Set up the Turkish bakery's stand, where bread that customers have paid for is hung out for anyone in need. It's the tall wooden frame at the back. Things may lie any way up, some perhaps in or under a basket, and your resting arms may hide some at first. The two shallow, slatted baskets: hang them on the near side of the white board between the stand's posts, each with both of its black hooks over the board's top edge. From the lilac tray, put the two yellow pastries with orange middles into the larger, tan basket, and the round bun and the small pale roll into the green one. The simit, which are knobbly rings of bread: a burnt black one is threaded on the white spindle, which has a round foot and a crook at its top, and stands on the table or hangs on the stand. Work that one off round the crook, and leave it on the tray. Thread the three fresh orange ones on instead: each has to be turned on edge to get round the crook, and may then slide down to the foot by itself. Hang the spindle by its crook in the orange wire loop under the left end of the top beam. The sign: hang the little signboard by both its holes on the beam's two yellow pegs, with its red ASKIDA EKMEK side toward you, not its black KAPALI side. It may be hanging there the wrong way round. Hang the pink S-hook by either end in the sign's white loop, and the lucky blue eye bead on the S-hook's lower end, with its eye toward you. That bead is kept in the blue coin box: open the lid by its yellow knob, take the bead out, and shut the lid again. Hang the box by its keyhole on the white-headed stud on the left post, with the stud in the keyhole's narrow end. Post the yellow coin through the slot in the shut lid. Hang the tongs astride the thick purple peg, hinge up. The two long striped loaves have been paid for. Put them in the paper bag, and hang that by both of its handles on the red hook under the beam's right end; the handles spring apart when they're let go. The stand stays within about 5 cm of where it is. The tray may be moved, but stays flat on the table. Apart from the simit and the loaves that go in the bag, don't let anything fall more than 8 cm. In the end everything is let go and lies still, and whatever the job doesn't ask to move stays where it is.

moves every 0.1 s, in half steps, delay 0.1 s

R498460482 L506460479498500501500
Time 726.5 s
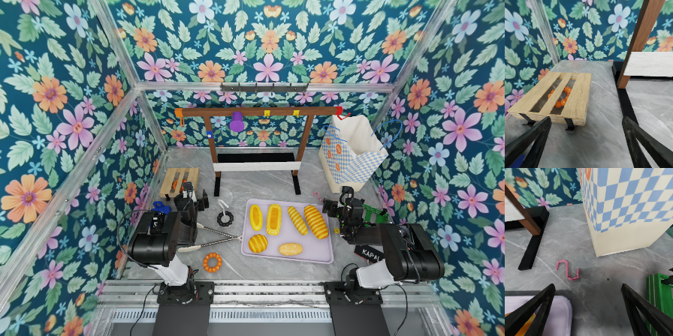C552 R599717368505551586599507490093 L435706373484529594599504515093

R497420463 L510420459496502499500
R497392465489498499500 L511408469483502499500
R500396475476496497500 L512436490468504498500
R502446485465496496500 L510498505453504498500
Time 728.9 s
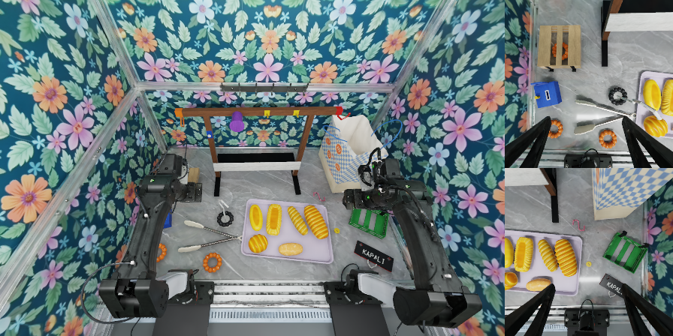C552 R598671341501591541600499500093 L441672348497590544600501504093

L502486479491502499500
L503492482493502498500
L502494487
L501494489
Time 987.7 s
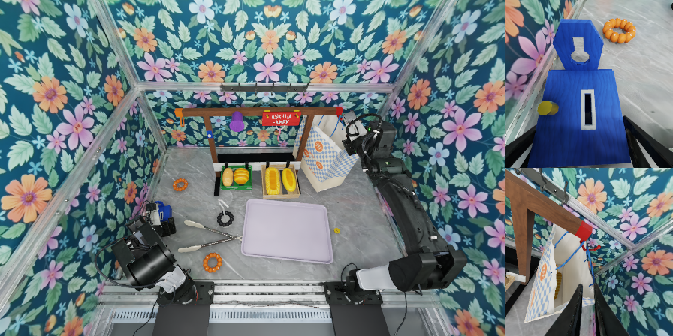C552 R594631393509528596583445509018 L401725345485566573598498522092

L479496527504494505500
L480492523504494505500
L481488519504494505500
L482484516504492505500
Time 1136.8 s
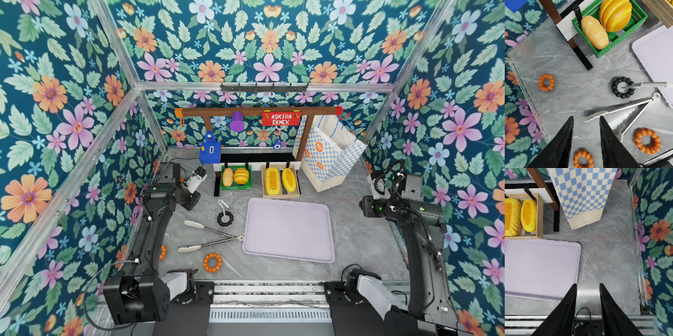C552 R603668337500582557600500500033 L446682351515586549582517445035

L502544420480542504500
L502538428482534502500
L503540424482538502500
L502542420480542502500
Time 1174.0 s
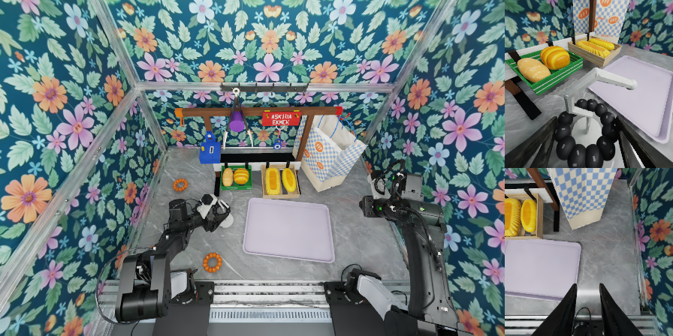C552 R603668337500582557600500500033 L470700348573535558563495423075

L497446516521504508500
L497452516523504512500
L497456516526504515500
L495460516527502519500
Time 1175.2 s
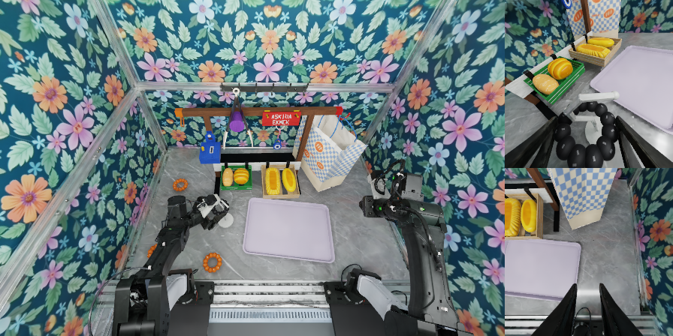C552 R603668337500582557600500500033 L470694348568540561559519422075

L493454523529498520500
L493456523529498518500
L493458523529498518500
L495458523528500516500
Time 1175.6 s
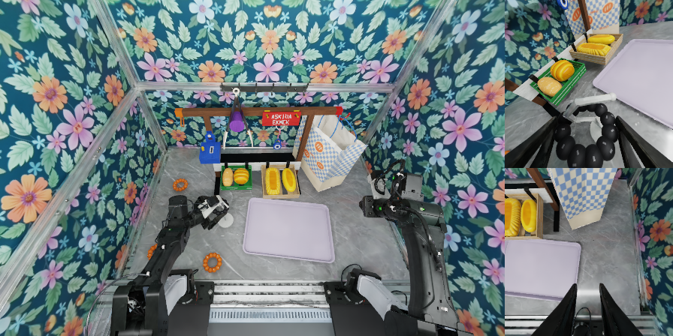C552 R603668337500582557600500500033 L470693348565541563557528423075

L495456523528500516500
L495454523528500516500
L496454522528498516500
L496454522528498516500
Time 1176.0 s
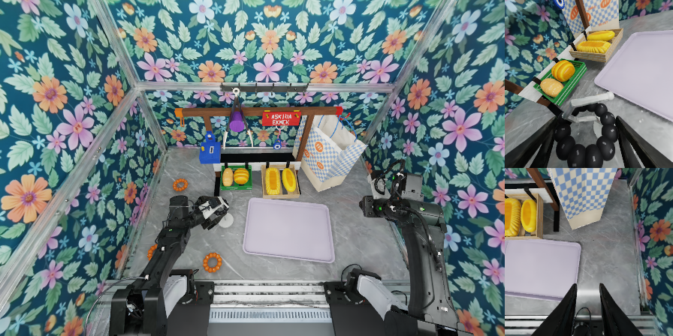C552 R603668337500582557600500500033 L470693348563543565555535424075

L496456522528498516500
L495456523528498516500
L495454523528498514500
L495452523529498514500
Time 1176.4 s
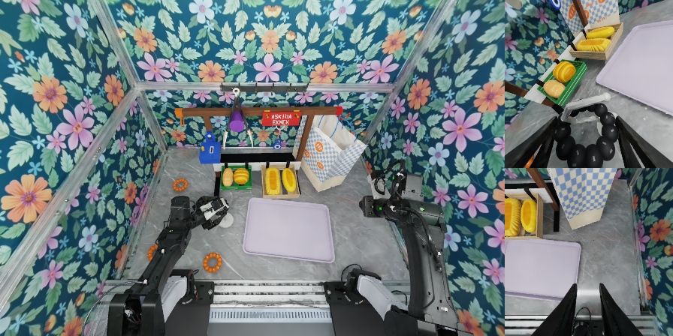C552 R603668337500582557600500500033 L470693348560544566552542425075

L496452522529498514500
L496454522527498512500
L496456522523498507500
L494458521520498504500
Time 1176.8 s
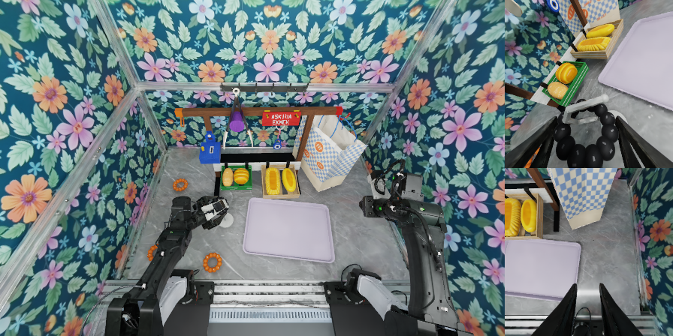C552 R603668337500582557600500500033 L471692348558544568549548427075

L494458521520498502500
L494458521520498502500
L498460520518500503500
L497464518517500501500
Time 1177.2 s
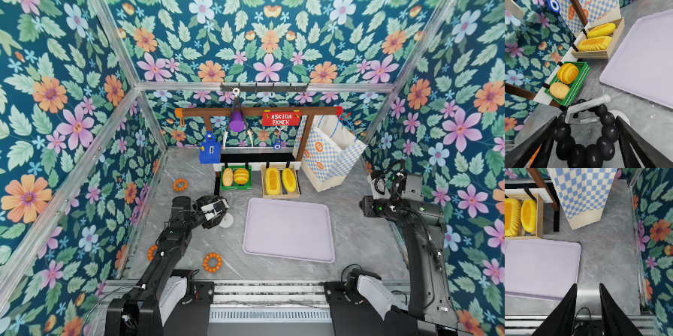C552 R603668337500582557600500500033 L470691348558543569548550428075

L499476511511500501500
L498490507
L499496503
hold
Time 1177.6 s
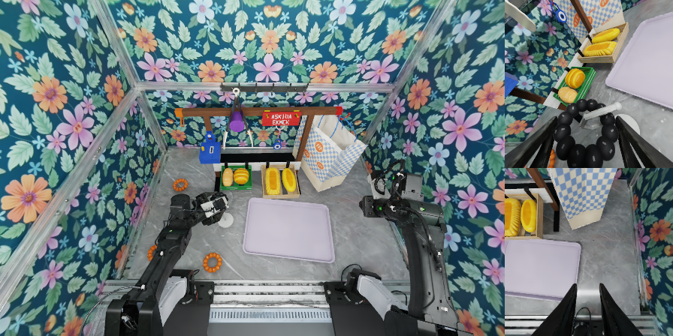C552 R603668337500582557600500500033 L470687350558539572548555431075

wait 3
L500502500504500505500
L499500498507498508500
L501498497511500515500
L503496497514500519500
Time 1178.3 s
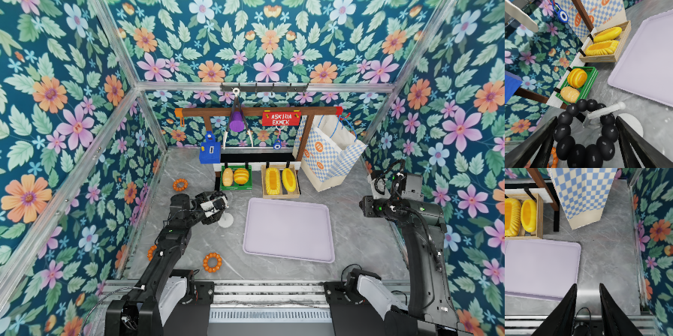C552 R603668337500582557600500500033 L470686351556539573547558433075

L505500496513500521500
L503504495513500521500
L501506496511498522500
L499508496509498520500
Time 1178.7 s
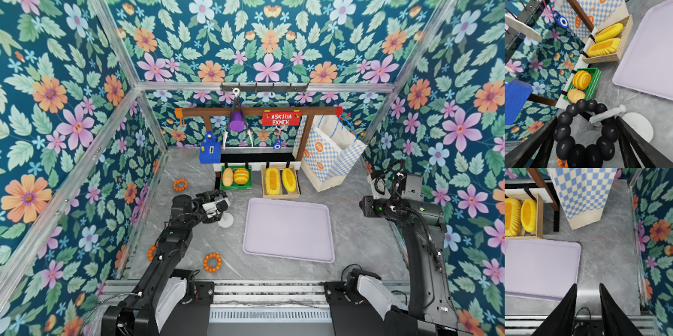C552 R603668337500582557600500500033 L471684350553537576541568439075

L500512494508498518500
L500514494506498519500
L501516491506498519500
L501520491503498518500
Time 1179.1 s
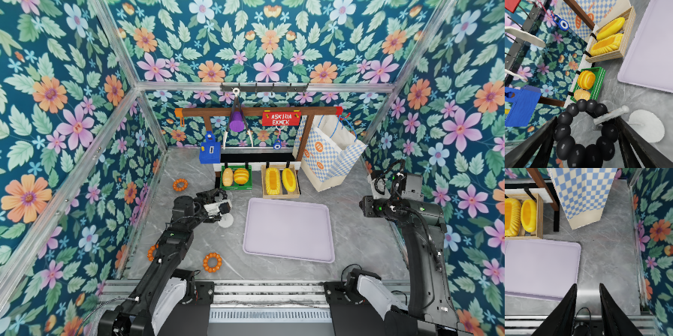C552 R603668337500582557600500500033 L471682350549535579535576445075

L501522491503498518500
L501526489503498518500
L503528489504498520500
L502530487504498520500
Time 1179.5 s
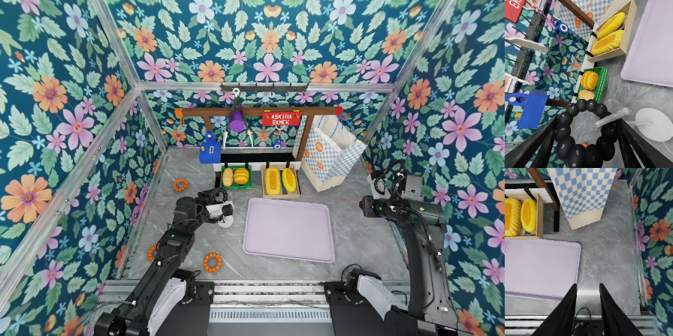C552 R603668337500582557600500500033 L472681350547534582529582450075

L503532489502498518500
L501530489501498516500
L499530490501496516500
L499530490503498516500
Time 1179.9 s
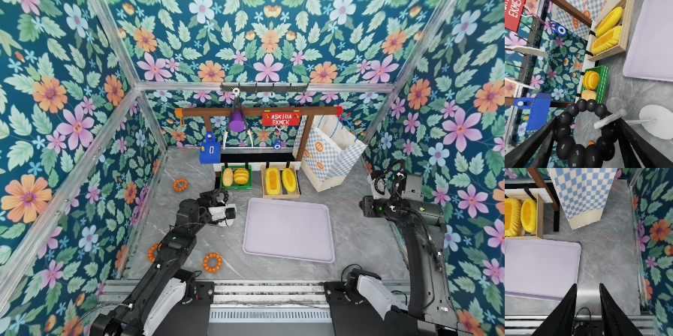C552 R603668337500582557600500500033 L473681349544533584522586454075

L501530489503498516500
L501530489502498514500
L503526491502498514500
L501524491504498513500
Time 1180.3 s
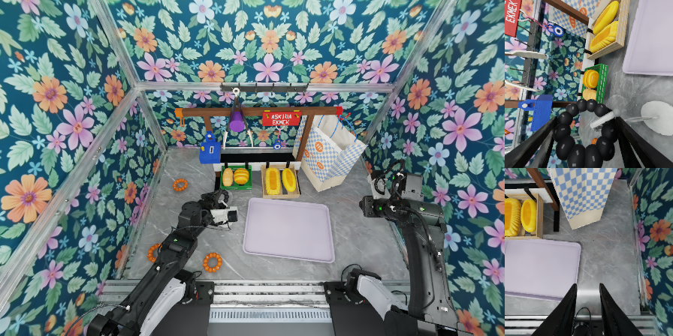C552 R603668337500582557600500500033 L474681348542533585516589457075

L503524491504498513500
L503526491504498513500
L505524490507498515500
L505524490509496516500
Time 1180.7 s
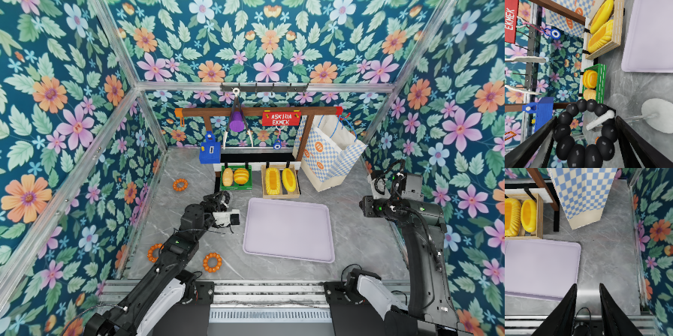C552 R603668337500582557600500500033 L475682347540533585510591460075

L507524489509496516500
L507522489512496517500
L505520490512494517500
L505520490511494515500
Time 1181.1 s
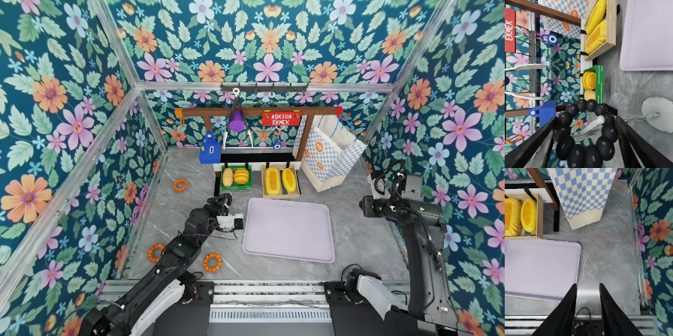C552 R603668337500582557600500500033 L478684345539531587503594465075

L507518489511494513500
L508520487507494510500
L514522483504494507500
L517524480501494504500
